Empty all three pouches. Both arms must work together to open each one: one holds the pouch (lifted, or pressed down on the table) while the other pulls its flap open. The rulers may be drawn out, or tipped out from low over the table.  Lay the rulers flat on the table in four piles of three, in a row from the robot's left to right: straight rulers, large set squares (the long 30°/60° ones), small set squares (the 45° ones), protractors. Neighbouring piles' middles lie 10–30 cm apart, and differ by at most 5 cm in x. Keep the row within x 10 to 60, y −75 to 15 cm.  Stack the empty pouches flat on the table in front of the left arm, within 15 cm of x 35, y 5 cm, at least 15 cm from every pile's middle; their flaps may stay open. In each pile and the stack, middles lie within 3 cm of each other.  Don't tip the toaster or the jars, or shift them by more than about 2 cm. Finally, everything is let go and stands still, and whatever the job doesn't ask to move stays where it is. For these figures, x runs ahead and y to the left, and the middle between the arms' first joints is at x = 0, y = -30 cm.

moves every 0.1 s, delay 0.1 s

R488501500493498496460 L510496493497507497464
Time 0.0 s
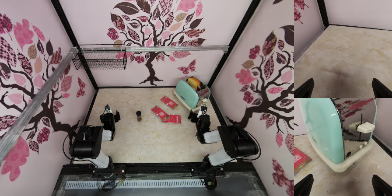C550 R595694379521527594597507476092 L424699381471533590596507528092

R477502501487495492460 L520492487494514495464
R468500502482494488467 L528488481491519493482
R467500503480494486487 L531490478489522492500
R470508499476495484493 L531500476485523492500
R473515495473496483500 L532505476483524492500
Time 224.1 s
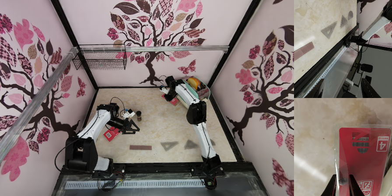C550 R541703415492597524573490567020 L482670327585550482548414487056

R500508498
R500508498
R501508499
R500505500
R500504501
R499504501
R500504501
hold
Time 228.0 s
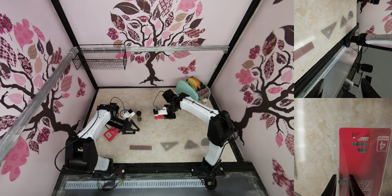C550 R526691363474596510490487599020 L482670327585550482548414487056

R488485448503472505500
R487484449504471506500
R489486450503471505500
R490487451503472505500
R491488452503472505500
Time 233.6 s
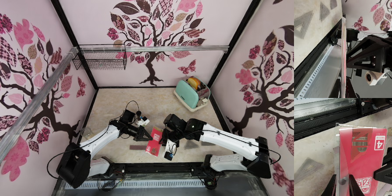C550 R514677309443582497421447531020 L504674315591531471529405489009

R499497502509499524500 L497502502496500492500
R499498502509499524500 L497502502496500491500
R499498501509499524500 L497502502496499491500
R499498501509500523500 L497502502496499491500
R499497501508500524500 L498500502496500491500
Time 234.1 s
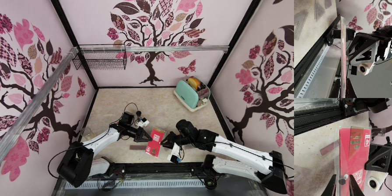C550 R515676308421561504441423524020 L504676315593522470520402493009

R499496502509500524500 L498499503497500491500
R499495503509500525500 L498498503497500491500
R499498503507500518524 L498496503498500493500
R500500503505500511524 L498493504499500495500
R500500502504500507515 L499491504502500496500
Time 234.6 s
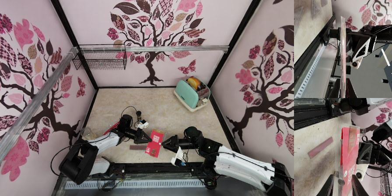C550 R517678307408539509463409517036 L504678315594513469513401499009

R501502501503500506500 L499494503503499497500
R502505500502500505500 L499496503504499497500
R503506500502500504500 L499498503503499498500
R503507500502500503500 L499498502503499499500
R504509500501500503500
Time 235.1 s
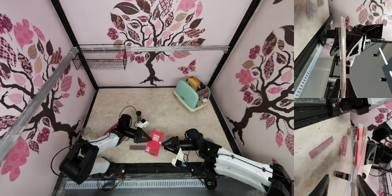C550 R518681307407536509466407515043 L503676316595510470510401499009

R504512499
R505512499
R510501499502499503500
R517495499502500503500
R526492499498501501540
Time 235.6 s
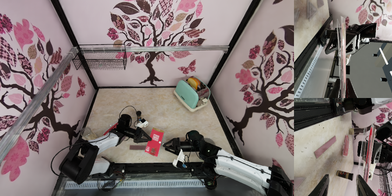C550 R520685307407535510466407515043 L503676316595510470510401498009

R532492497494502500540
R528495498487505498529 L505492504499497497500
R521496497481507497509 L509485507499494495500
R515494497480508498505 L516474512498489491500
R513494499479510499500 L521463517497485488500
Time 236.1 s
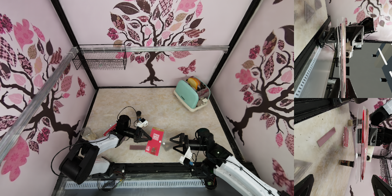C550 R531681310408535518470408525091 L504674317596508473507400498009

R511494502482509499500 L521461516498485487500
R510493503483510500500 L520457518498484485500
R511492504482510500500 L521456520497482484500
R509493503484510500500 L519462520496483486500
R509493504483510500500 L520458522497482485500
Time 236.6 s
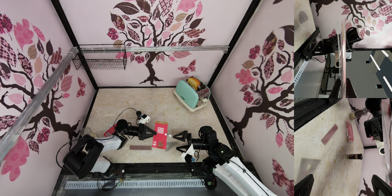C550 R536679313412541523473416547091 L511662321599495486495400500009

R510494504482510500500 L520455525498480484500
R509494504484510500500 L518458523498482485500
R510493505484511501500 L518456524499481484500
R510493503484512502500 L518453525500480483500
R509493504485511502500 L516457523500481484500
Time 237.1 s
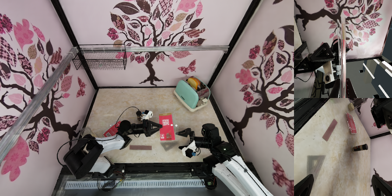C550 R540677316415546527480426564091 L519650326598481503481402498009

R509492505485512503500 L516457524500480483500
R510492505484513503500 L516459526500479483500
R509492505485512503500 L515463524501481485500
R509492505485512503500 L514459524502481484500
R509492505484512503500 L514457524503480483500
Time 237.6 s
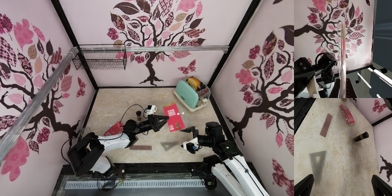C550 R544675319420550533493437577091 L526636332592466520467406492009

R508493504486511503500 L513461520503482484500
R509492504486512503500 L513461520504481484500
R510492505485513503500 L512459521505480484500
R509492505486512503500 L511462519505482485500
R512492507485515503500 L508466516504484486500
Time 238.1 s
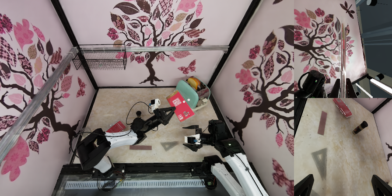C550 R549673322424554537507450586091 L533622338581451534456413479009

R514492508484517503500 L506471514503485488500
R518490511484520503500 L504480510518476499500
R519490512484522503500 L501488506533466511500
R520491512484523503500 L499495503544458520500
R520492512484523504500 L500497502550454525500
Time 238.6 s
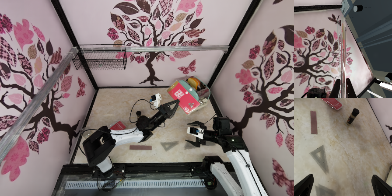C550 R555670327432558544528465590091 L536614342571443541465421450009

R522491513484524504500 L500497501553452527500
R522491514484524504500 L501498500554451528500
R523490514486524504500 L501498500555450529500
R525489515487525503500 L501498500555450529500
R527489516488526503500 L501498500555449529500
